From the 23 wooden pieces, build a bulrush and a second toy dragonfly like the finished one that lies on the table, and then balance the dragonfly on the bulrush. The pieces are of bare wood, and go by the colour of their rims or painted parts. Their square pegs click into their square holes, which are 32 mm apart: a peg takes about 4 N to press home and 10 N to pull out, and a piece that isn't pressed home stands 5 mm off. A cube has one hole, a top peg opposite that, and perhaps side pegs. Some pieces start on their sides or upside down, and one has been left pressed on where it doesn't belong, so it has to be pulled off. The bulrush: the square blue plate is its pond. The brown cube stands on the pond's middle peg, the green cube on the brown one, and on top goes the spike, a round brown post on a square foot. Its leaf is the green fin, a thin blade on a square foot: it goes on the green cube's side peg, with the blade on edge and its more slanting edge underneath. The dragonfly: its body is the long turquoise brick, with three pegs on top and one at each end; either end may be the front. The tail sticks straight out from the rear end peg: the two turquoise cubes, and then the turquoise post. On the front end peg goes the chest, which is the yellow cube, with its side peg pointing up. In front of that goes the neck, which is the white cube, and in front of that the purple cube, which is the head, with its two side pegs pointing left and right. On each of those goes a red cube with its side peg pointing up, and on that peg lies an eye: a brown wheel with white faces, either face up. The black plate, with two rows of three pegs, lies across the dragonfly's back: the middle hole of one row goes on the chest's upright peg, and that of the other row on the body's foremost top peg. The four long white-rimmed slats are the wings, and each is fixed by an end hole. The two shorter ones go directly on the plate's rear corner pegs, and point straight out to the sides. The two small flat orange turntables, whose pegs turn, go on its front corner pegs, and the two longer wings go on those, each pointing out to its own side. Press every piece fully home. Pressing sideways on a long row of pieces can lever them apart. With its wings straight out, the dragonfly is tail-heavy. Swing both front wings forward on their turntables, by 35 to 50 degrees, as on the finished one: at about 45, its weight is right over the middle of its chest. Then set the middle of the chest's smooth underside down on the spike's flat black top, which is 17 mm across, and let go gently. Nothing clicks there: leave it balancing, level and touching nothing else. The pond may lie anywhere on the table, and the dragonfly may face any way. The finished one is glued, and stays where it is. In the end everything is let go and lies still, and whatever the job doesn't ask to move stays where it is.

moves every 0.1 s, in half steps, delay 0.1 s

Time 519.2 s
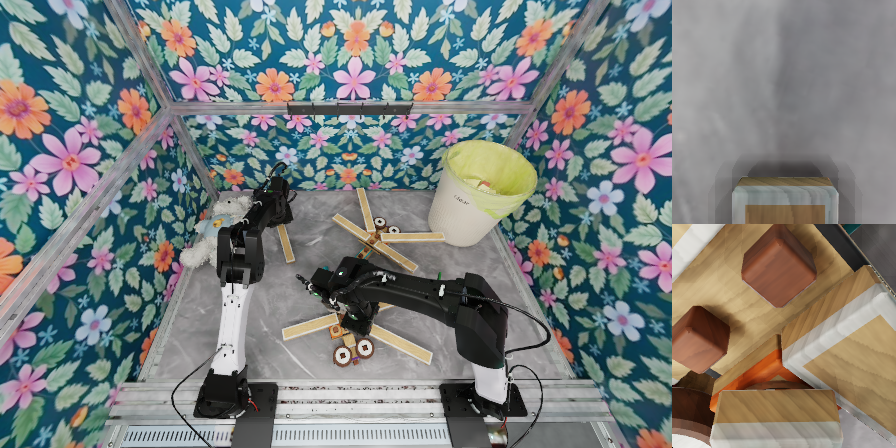C552 R522679300525596491544497590031 L443699408486591539594500535031

R503502503
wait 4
R503502501500500500522 L503478497500502500490
R503502501500500500522 L504454494500506500490
R506500498499500498519 L524432472504516501490
R507498491497500497500 L542408451508528499490
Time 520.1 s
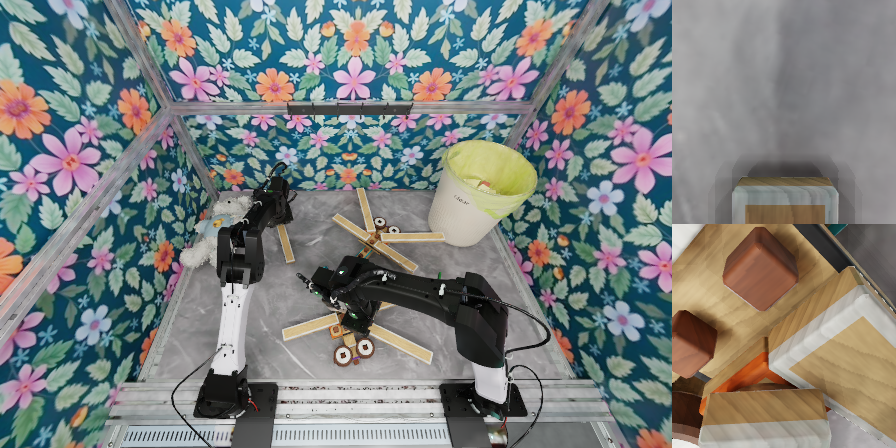C552 R522680302526596492545496589051 L443699407486591538594501534031

R494480494497500499500 L564400405506546498490
R483462500499500503500 L587396385509560497490
R482442527508508518500 L601396376513574495490
R486432556517518530500 L603400375514582493490
